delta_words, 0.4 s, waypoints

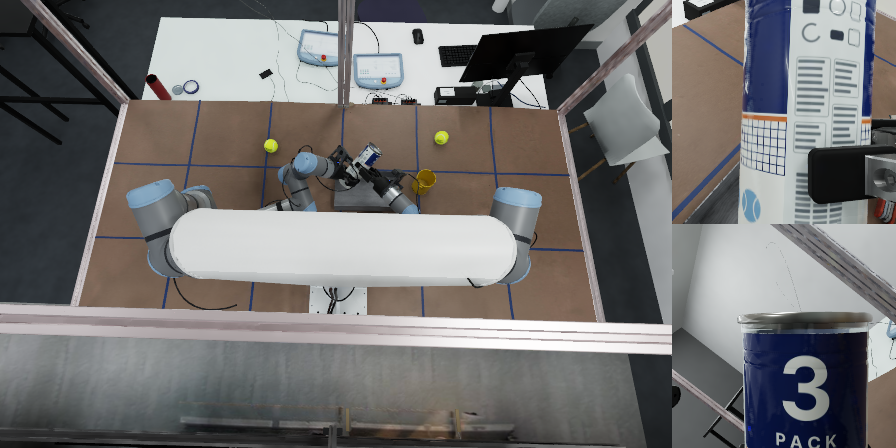R 105 1285 658, -64 5 77, 51 78 37, 73. L 76 1330 625, 63 76 18, 49 -21 -84, 72. Camera 1581, 0 96 29, 100 0 0

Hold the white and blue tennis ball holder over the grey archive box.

R right 0 open 14 L right 0 tipaway 0 close 40
